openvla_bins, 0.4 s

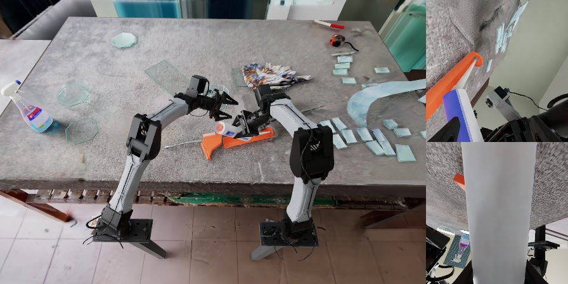R 89 -41 930, -68 39 63, 24 92 -31, 43. L 84 -140 978, 95 22 20, 30 -68 -67, 74. Camera 894, 0 -54 -84

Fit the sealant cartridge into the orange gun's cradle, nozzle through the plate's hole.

149 124 136 129 132 128 75 128 128 128 128 128 128 199
